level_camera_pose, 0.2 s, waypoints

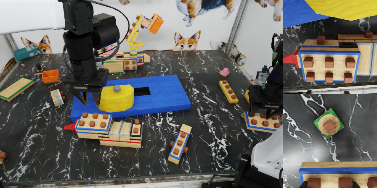R 371 428 382, 3 100 5, 97 -2 -24, 45. L -140 355 367, 0 100 -3, 100 0 -8, 33. Camera 505, 0 67 74, 100 0 0
R593607346503600505597498476045 L465589342500600497600500492033

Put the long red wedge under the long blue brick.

R581601344499600499600500490000 L465589342500600497600500492034
